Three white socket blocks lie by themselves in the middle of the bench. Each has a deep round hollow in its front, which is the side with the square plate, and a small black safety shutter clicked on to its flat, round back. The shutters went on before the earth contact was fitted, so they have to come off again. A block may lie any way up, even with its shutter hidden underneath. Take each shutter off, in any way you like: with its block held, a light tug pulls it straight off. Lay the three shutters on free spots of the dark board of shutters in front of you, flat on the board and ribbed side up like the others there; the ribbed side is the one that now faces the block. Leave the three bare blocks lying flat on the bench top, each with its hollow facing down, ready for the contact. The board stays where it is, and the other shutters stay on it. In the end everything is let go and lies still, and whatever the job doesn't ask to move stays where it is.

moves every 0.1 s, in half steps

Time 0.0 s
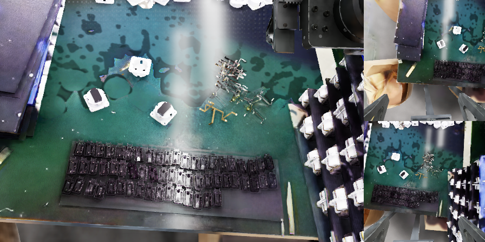C560 R551577319497587548600499507095 L451580313499590544600498506095

R490512520506496509466 L515522515504502499471
R480524541510494518466 L528544529508502500471
R479522539510494518481 L526540529508502500484
R473518548515492523500 L527530539517500503500
R469516557520492529500 L525526550523498503500
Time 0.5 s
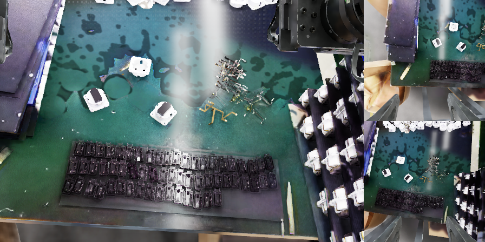C560 R549582324489586551599506510061 L457590316503590543600496502066

R464524565521490532500 L529538551523498503500
R461524567521490534500 L532542557523498503500
R459518570524488536500 L529540563525498503500
R459518570524488536500 L532538565527496503500
R459520568524488536500 L532536567529496502500
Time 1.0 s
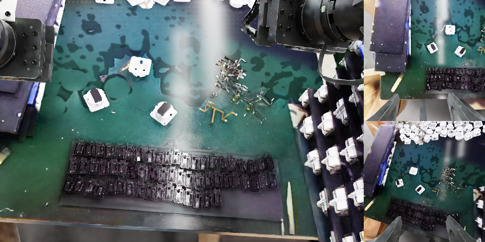C560 R543590335472577557596523516061 L466605323504588548600496498066

R458518566524486536500 L533536569529496502500
R458516562524486536500 L533536569529498502500
R459516559526484537500 L533538573527498503500
R458516556526484537500 L533544573525498501500
R458514554526484537500 L535546572525496501500
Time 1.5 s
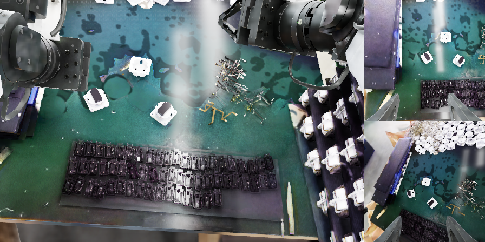C560 R536598344454564561588540526061 L474617331505583556600497495066

R458512552524482536500 L535546570527496501500
R457510548524482536500 L537542572527498501500
R456510544524480536500 L535540572529498500500
R455512538524480536500 L536540574529498500500
R456510534526478536500 L537540572529498500500
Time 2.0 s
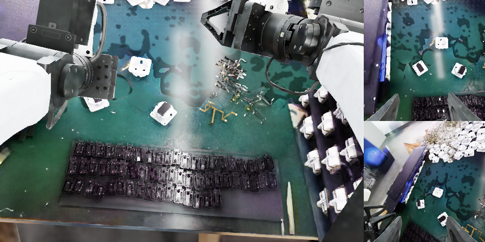C560 R530606352438548562577553536061 L482631340506579561600498492066

R455510532526478536500 L539540572528498498500
R452508526525476534500 L539538572528498498500
R450508523525476534500 L541538569528498498500
R451506518525474534500 L541538569528498498500
R452508514525474534500 L541540569528498498500
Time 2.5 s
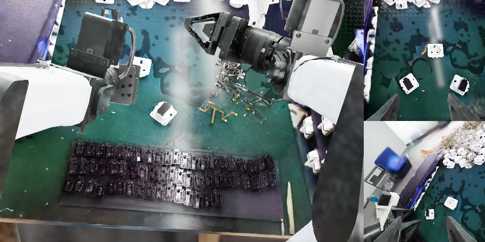C560 R523614357424529558561563547061 L491645349508573568599499489066

R455506511525474532500 L540540567528498498500
R455504507526474529500 L538536568526498499500
R456502505526474529500 L537528570528498496500
R461498500526476525500 L533518573528498496500
R467496497523478522500 L531508571528498496500
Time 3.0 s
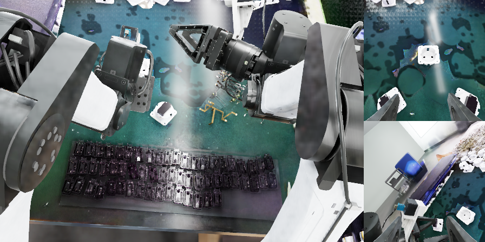C560 R517622360415510551543569558061 L497659357509569572599501487066

R476484493519484514500 L522492555524496497500
R482478491516488509500 L514490550520496496500
R488476492513492505500 L509492545516496497500
R491486494509494502500 L507500545514496497500
R491496496502494502500 L506506538510496500500
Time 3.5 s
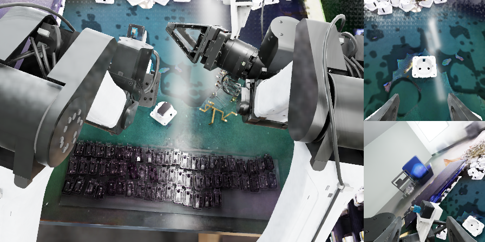C560 R515619359412502548537566565061 L500662363510565576599500487066

R493502495 L504500528510496500500
R493504495 L502498528510496500500
R496502499 L502496528510496498500
L502500530508496498500
L500502531508498498500
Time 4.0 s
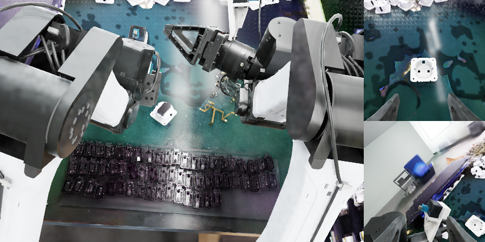C560 R514619358411502546535566566061 L501664365510564576599500487066

L502500528508498500500
L502496522508498498500
L504492518508498498500
L502490518508498498500
L502490518508498498500
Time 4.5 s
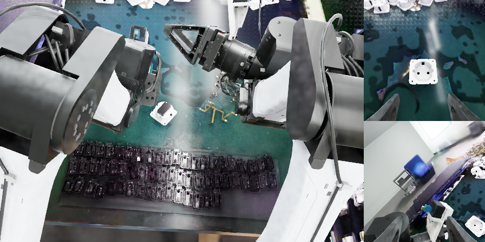C560 R514619359411502546535566566061 L501665366510564576599500487066

L501492516506498501500
L501492514
L500494510
L497498505
hold
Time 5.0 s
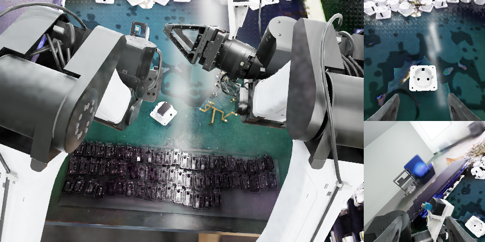C560 R514619359411502546535566566061 L501664368509562578599500488066

hold
hold
hold
hold
L502506508
L503512516
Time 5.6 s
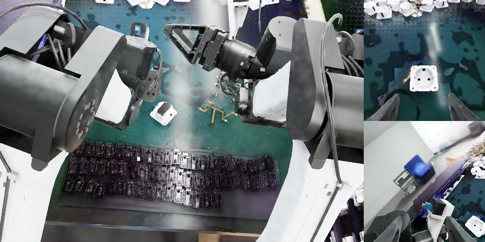C560 R514619359411502546535566566061 L501664369509561578599500488066

L505518525
L505520524
L502518518
L499516515
L499514513
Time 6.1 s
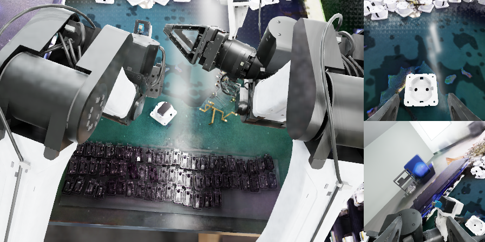C560 R514619359411502546535566566061 L503667373509561579599500488066

L497514513
L496512509
L495514507
L494514509
L493514507
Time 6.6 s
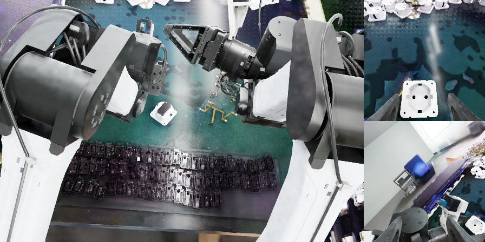C560 R514619359411502546535566566061 L504668376509560579599500488066

L493514504
L491512498
L493510495
L493508495
L493508495
L495508497
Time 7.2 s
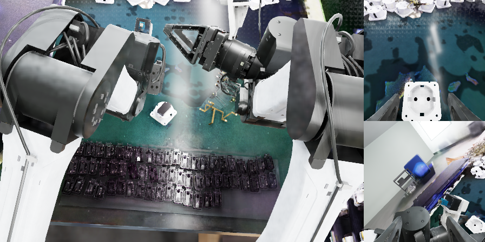C560 R514619359411502546535566566061 L503669377508561579599501489066

L497506496
L502504498
L504502499
hold
hold
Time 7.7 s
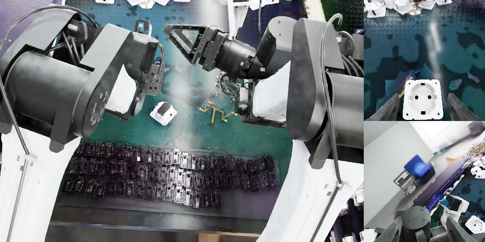C560 R514619359411502546535566566061 L502670376509562578599501488066

hold
hold
hold
L500500500502500498471
L500500500502500498471
L500498500502500500484
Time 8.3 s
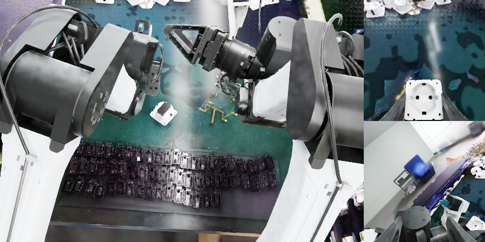C560 R514619359411502546535566566061 L503670376509562578599500488046

L500498500502498500492
L500498500502498500492
L500498500502498500492
hold
hold
L498484498
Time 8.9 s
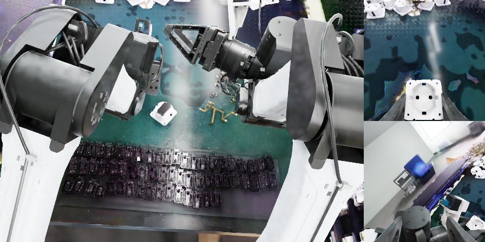C560 R514619359411502546535566566061 L503670376510561578599500488046

L498470498500498498490
L497454496494498493490
L495438497493496487490
L493428497489494476490
L491430498485490466490
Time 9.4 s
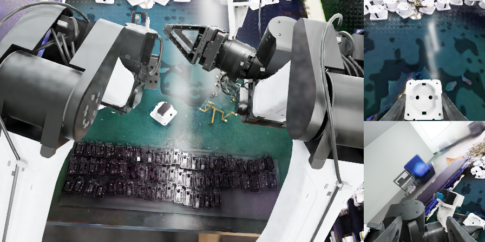C560 R514619359411502546535566566061 L502664376511563577599494490046

L490444492477490460490
L494452489472490455490
L498450490471490451490
L502442491473490448490
R495508503 L504438491475490448490
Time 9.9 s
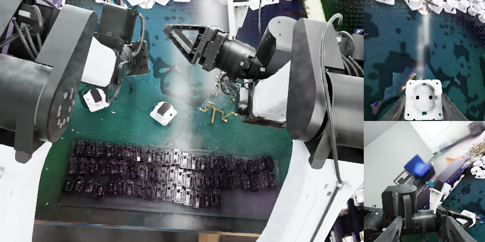C560 R514619359411502546535566566061 L498660375521570568595469502046

R489516506 L506438491475490446490
R485520507 L506438489475490446490
R483518508 L506436489475490446490
R486512509 L506434489475490446490
R486508511506502501500 L506430491475490446490
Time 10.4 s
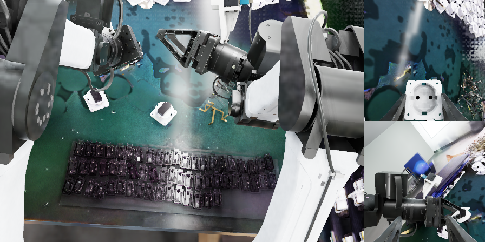C560 R511624360411503545534568565061 L497655374537572559581444517046

R486508511506504501500 L506428491475490446490
R484510511506504499500 L506428489475490446490
R484506511 L505426487475490448490
R484504513 L505426487475492446490
R484504511 L505424487477492446490
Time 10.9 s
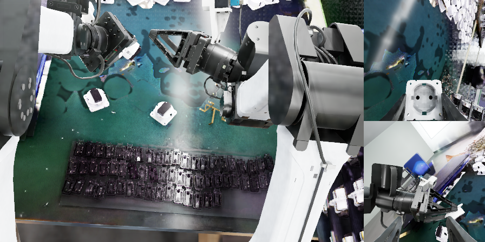C560 R508626361411503545535567565061 L495650373552568552560428535046

R486506511 L506422489477492446490
R486504509 L505422487477492446490
R486500511 L506420489477492446490
R488498511 L506418489477492446490
R488496511 L504418489477492446490
